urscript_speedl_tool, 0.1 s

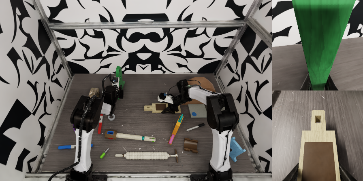R 167 833 535, -70 71 0, 1 0 100, 60. L -120 805 692, 19 27 94, 98 0 -19, 20. Camera 882, 0 78 63, 100 0 0

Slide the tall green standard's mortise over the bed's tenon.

speedl(in_tool([0.007, -0.006, 0.038, 0.03, 0.00, -0.03]), a=5) # right
rq_move(124) # right
speedl(in_tool([0.016, 0.061, -0.062, 0.04, -0.04, -0.01]), a=5) # left
rq_move(240) # left
